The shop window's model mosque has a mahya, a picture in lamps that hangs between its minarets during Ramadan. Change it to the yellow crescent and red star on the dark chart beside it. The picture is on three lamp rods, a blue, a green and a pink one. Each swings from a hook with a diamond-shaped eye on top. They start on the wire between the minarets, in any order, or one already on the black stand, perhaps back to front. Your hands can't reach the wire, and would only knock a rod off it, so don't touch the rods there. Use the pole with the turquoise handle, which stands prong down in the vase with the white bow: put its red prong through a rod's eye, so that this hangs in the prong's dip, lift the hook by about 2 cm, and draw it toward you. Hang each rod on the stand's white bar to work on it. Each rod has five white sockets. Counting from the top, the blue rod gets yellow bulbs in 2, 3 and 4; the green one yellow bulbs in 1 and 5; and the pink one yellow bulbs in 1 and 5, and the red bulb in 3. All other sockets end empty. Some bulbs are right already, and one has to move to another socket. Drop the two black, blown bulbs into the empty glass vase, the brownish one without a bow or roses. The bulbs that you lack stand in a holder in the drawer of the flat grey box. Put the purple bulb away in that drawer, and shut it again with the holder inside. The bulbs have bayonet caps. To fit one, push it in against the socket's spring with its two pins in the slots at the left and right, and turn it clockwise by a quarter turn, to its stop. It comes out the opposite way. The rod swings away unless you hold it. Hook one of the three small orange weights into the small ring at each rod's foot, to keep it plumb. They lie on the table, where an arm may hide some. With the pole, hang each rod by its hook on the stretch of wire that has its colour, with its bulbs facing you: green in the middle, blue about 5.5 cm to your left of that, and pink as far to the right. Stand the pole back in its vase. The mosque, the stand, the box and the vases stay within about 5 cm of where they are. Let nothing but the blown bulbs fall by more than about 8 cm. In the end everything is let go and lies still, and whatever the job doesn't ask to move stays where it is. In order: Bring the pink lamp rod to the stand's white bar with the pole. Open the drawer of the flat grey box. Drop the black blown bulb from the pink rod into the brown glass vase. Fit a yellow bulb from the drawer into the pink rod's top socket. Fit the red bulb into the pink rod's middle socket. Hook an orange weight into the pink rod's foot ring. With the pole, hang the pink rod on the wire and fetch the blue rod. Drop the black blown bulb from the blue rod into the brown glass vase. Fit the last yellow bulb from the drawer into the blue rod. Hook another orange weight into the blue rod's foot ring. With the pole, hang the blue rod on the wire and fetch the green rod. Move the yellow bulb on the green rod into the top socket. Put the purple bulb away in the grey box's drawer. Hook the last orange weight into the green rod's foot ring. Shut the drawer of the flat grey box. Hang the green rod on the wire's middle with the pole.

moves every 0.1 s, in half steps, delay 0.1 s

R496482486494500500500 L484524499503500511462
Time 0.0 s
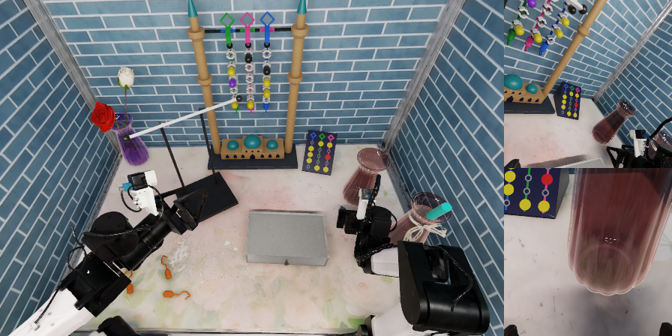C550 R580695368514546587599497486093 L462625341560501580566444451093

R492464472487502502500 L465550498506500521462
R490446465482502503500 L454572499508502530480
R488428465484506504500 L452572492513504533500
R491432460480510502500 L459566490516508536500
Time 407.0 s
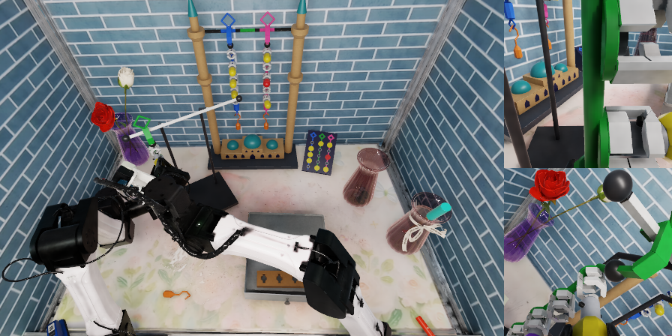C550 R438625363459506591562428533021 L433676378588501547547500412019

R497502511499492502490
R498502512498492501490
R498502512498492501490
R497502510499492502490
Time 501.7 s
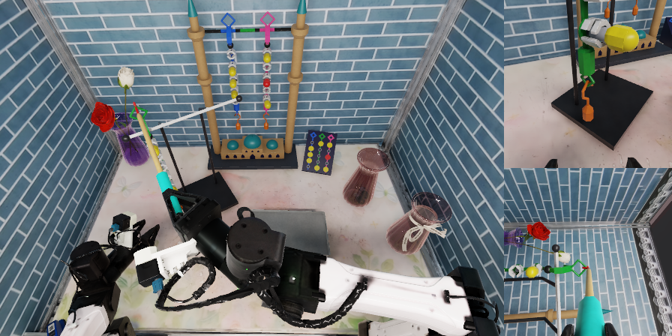C550 R460596318426489566507401491019 L420673347536522591593500463044

hold
hold
hold
hold
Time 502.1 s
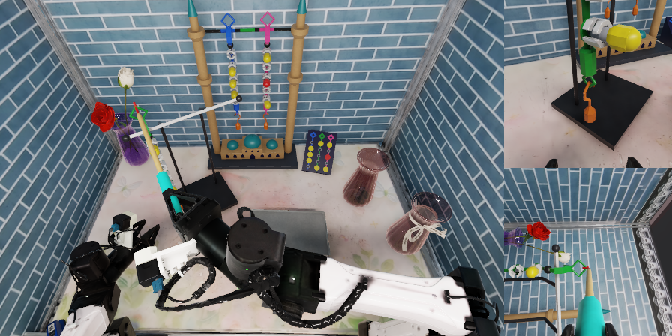C550 R460595318426489566507401491019 L420673347536522591593500463044

hold
hold
hold
hold
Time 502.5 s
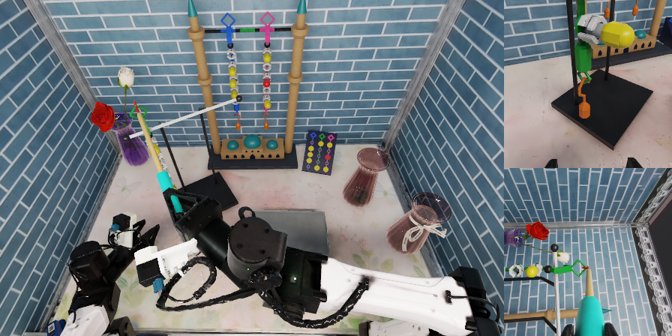C550 R460595318426489566507401491019 L420673347536522591593500463044

R500504500
R502504499499500498490
R506506495
R509506492499500496490
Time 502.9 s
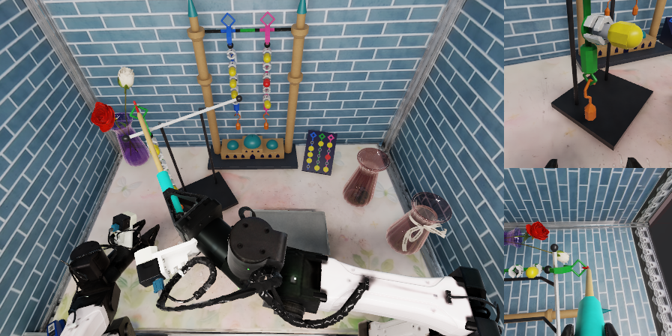C550 R461595318426488566507401491019 L420673347536522591593500463044

R512508487498500493490
R514512481498500493490
R518512476498498493490
R520514475499498491490
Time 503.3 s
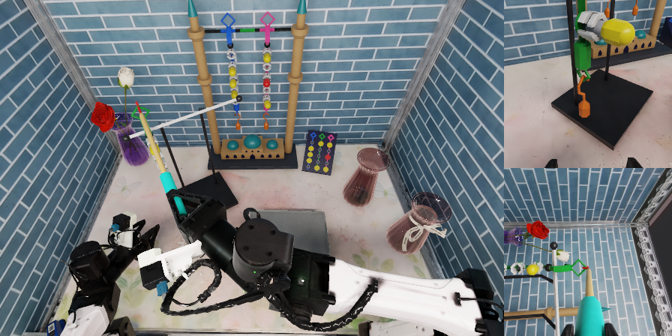C550 R463594316426490566506401491019 L420673347536522591593500463044

R523514472499498491490
R527514466499498491490
R528518464499496491490
R525530466498496487490
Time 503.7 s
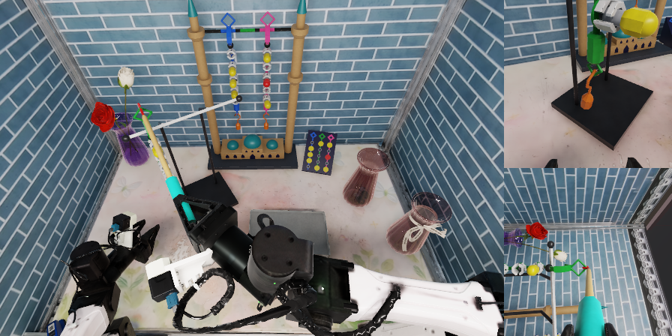C550 R468591311425489565508401491019 L420673347536522591593500463044

R523540472499496483490
R522544475498496480490
R528542483498496479490
R531538488500498479490
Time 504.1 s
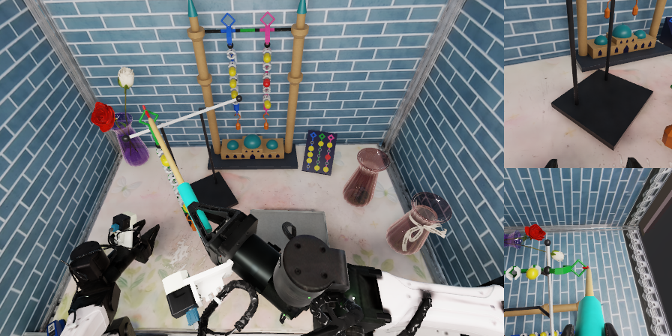C550 R474588306423489563508401492019 L420673347536522591593500463044

R537536497500496481490
R535538500500496481490
R537536509500494481490
R537534515500494481490
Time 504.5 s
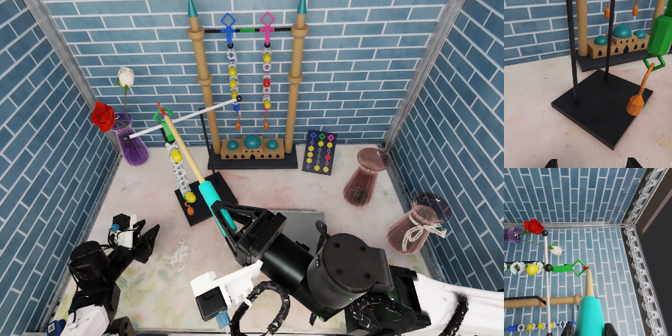C550 R484586305423489562508401491019 L420673347536522591593500463044

R541532523498492480490
R541528525497492482490
R540522527496490484490
R541512525495486488490
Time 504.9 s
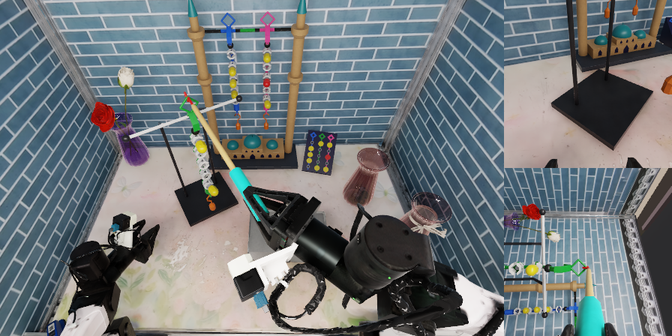C550 R496584311424490564505401490019 L420673347536522591593500463044

R543502524496484493490
R544494520495482496490
R541490517497482497490
R538488520496482499490
